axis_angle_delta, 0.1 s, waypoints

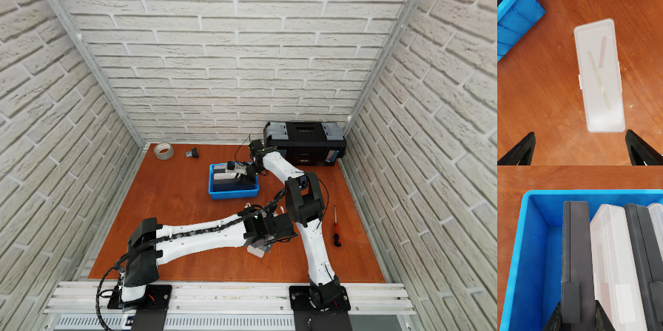R 443 -6 73, -4 68 -73, 100 8 2, 26. L 190 -86 124, 39 -1 -92, -50 -84 -20, 87. Camera -48 -57 800, 63 0 -78, 0 -100 1

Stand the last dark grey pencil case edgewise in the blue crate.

right position: 0.0 -0.1 -0.1; rotation: 0.58 -0.21 0.79 0.4; gripper: 3.9
left position: 0.0 0.0 0.0; rotation: -0.91 -0.09 -0.41 0.4; gripper: 8.7
